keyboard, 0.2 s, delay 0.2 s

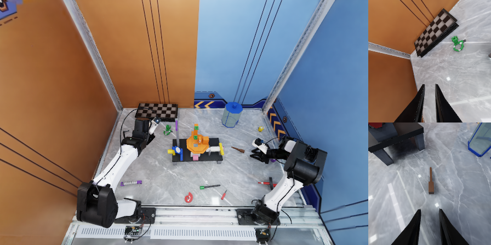R 422 859 461, -64 67 37, 52 2 85, 33. L -223 694 518, -14 63 77, 71 60 -36, 20. Camera 897, -1 77 64, 100 1 0

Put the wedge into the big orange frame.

L> x1
